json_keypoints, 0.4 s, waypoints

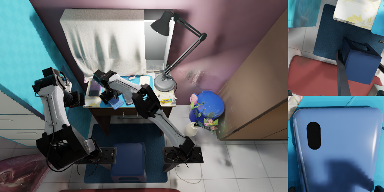R 344 175 19, 12 9 -99, 65 -76 1, 87. L 207 329 178, 18 5 -98, 26 -96 -1, 94. Camera -151 -13 856, 52 -1 -85, -1 -100 1
{"right": {"points": [328.9, 164.1, 137.6, 309.0, 215.1, 18.2, 378.3, 134.1, 19.7]}, "left": {"points": [186.4, 322.9, 295.8, 222.4, 274.3, 177.5, 192.5, 384.4, 178.1]}}

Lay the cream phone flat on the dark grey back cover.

{"right": {"points": [327.4, 162.6, 144.1, 306.3, 211.4, 23.9, 375.6, 129.3, 26.4]}, "left": {"points": [186.5, 323.0, 295.8, 222.6, 274.6, 177.5, 192.6, 384.2, 178.2]}}
